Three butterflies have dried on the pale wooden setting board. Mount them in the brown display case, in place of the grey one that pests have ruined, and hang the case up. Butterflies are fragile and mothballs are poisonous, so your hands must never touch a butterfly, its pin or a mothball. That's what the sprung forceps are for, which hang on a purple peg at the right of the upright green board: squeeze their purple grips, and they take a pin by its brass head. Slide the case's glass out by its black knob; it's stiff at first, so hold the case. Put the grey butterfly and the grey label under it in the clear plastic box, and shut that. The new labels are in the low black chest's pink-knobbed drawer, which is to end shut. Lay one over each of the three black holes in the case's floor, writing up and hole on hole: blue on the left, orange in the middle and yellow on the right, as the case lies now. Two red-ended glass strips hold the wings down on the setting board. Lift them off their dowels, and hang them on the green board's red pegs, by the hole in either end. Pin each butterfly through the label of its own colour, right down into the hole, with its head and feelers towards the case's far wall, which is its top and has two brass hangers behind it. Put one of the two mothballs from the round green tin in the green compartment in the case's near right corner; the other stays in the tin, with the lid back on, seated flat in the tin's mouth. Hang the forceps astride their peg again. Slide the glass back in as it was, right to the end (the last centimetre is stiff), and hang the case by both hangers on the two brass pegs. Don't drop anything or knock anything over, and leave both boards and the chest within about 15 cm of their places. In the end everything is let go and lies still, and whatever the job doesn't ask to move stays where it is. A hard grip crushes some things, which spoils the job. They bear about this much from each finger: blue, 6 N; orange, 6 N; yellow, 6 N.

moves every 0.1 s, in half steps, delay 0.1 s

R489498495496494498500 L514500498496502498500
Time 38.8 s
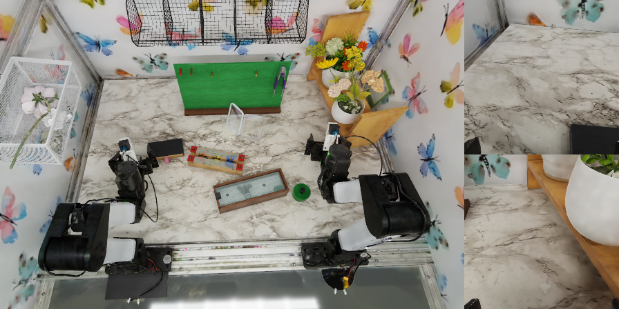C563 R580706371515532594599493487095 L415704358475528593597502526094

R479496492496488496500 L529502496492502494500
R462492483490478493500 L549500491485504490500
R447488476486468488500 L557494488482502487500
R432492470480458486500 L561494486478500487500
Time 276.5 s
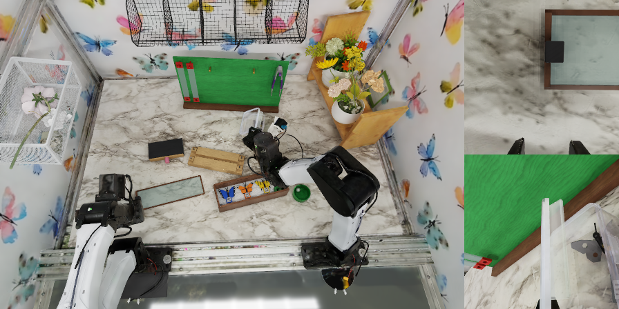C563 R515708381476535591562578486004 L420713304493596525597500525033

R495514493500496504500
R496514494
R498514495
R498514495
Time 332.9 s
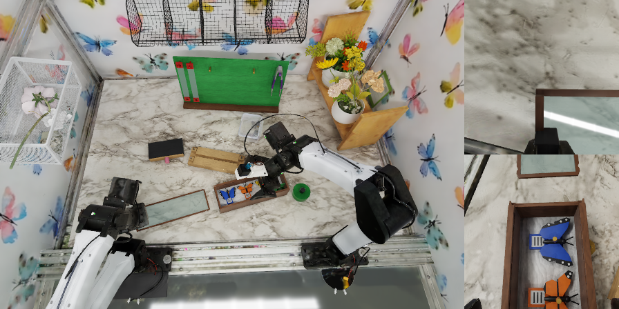C563 R509705325435573480475503597094 L423709300491596525596502528016

R490464497506496510500 L503482504
R492470498505496507500 L503486504
R494482499504498506500 L504494500
R496492498 L504498497
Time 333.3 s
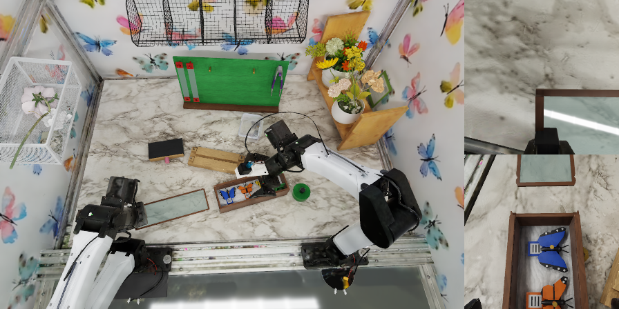C563 R507701325432571482474500597094 L423708300491596526596502527016

R499498497
hold
R501504498
R503504499
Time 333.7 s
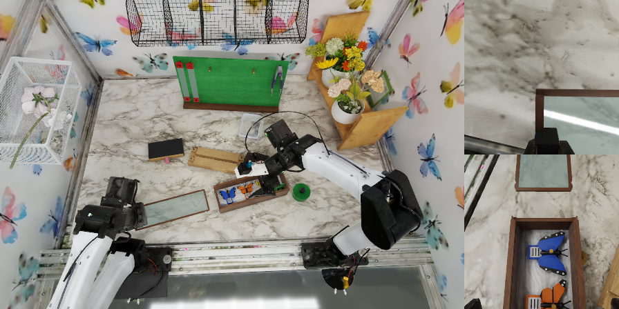C563 R507700324432571482474499596094 L423707300491596526596501526016

R503504499
R503504499
R503504499
R503504499
R503504499
R503504499
R503504499 L509502504
L517504506
L524506510
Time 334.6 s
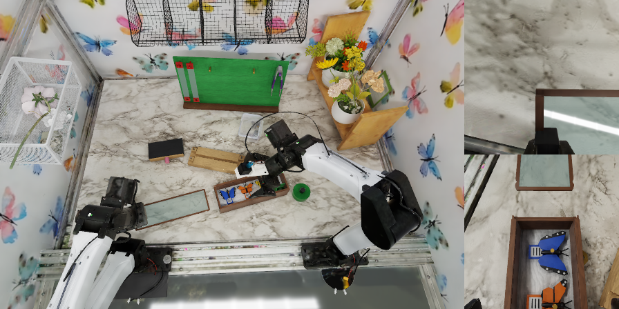C563 R507700324432571482474500596094 L425707300493596526597501525016

L523508512
L513506511504490502490
L510504512504490502490
L509504513505490503490
